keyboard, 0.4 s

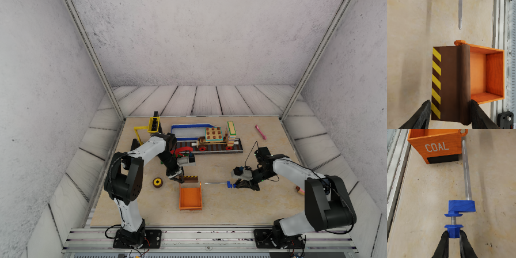R 205 797 333, -71 70 -10, -4 10 99, 14. L -63 783 367, 49 80 -34, 6 -42 -91, 49. Camera 880, -1 75 66, 100 1 0

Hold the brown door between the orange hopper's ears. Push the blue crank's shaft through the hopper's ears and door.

R> x14 L> x10
